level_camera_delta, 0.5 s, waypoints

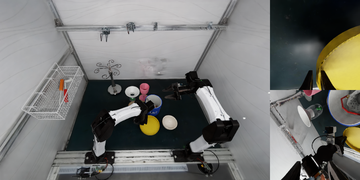R 206 586 456, -87 48 14, 37 80 -48, 49. L 36 810 341, 0 100 0, 99 -1 -15, 15. Camera 888, 0 77 64, 100 0 0

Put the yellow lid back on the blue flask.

R500499499499500500501 L498502500500500500493
